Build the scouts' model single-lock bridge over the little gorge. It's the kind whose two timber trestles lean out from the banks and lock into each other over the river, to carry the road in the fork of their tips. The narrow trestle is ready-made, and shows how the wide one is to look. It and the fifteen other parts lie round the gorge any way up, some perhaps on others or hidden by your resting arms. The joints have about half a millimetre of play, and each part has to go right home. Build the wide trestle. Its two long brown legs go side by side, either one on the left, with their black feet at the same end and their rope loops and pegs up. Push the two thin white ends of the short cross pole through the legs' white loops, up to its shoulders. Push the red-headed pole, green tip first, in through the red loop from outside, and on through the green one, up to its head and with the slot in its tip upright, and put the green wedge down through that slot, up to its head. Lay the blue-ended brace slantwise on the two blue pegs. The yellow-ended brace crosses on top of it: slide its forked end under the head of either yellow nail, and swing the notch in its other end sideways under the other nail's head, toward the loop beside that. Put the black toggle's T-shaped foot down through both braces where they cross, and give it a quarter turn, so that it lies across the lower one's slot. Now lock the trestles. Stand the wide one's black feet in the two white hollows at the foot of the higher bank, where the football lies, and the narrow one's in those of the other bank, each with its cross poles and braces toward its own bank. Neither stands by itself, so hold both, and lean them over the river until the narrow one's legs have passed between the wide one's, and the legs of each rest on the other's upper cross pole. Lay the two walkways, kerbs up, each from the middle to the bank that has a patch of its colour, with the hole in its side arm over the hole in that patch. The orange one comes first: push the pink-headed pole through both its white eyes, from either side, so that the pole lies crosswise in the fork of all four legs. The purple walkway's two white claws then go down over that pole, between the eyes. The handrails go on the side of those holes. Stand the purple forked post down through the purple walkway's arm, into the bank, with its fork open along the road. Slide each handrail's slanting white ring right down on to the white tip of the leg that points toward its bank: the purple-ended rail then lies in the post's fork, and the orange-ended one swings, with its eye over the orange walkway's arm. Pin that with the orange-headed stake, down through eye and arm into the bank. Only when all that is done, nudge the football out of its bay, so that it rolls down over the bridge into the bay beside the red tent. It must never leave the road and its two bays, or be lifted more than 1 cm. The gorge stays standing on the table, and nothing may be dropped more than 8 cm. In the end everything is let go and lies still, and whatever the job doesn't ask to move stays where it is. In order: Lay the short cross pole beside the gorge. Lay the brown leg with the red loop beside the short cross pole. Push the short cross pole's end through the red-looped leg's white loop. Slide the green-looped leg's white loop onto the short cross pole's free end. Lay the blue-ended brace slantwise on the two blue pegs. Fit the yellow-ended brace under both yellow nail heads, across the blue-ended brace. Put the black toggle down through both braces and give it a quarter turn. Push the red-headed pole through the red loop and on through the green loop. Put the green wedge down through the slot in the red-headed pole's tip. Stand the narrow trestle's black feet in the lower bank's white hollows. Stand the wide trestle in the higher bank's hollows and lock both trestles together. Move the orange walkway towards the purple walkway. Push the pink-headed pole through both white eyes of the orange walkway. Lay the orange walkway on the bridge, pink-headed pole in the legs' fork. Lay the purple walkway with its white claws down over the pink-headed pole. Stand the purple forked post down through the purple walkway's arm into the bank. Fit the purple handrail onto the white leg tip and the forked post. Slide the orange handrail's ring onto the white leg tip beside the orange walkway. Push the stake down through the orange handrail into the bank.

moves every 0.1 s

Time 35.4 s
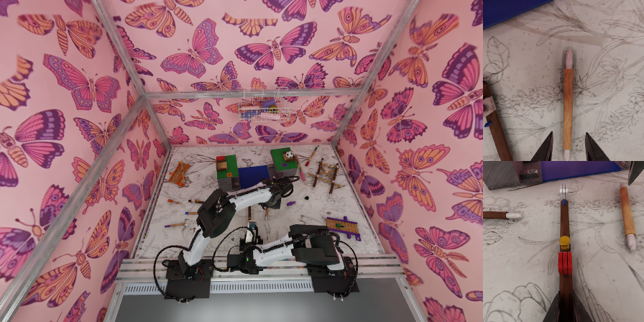C551 R505718318499551586600506497012 L531712347509596526597498474029

R504499501502500498490 L498504499
R503500500 L499503499
L499502499
L499502499
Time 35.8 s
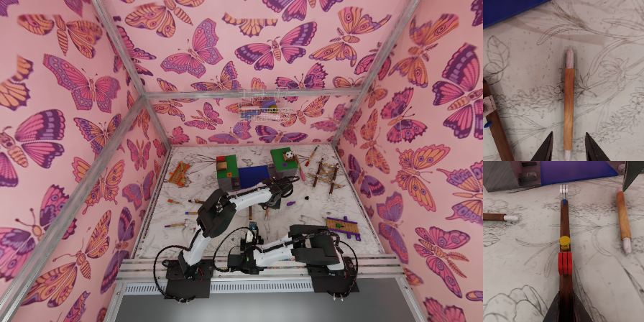C551 R506718318500549587600505497012 L531712347509596526597498474029

L499502499
hold
hold
L502499500
